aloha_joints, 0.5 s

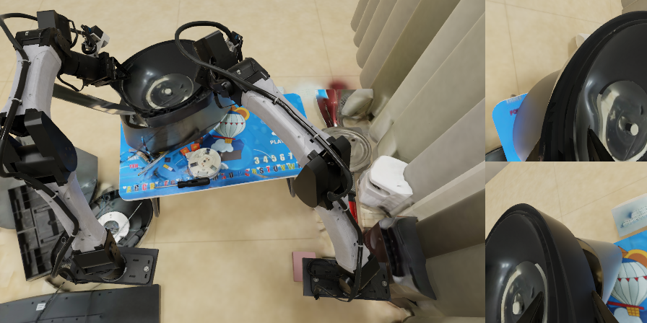R joints 44 134 139 -49 15 53, 476 83 225, 69 30 -66, -8 -87 -48, 41. L joints 15 119 116 -65 35 4, 484 338 197, 45 -47 -76, -6 -86 50, 34. Camera -86 -28 824, 46 2 -89, 6 -100 1
[0.263, 2.074, 2.026, -1.140, 0.616, 0.070, 0.37, 0.760, 2.338, 2.431, -0.852, 0.264, 0.926, 0.45]

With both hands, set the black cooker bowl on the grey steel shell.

[0.266, 2.074, 2.022, -1.135, 0.617, 0.064, 0.80, 0.758, 2.343, 2.419, -0.848, 0.268, 0.919, 0.87]
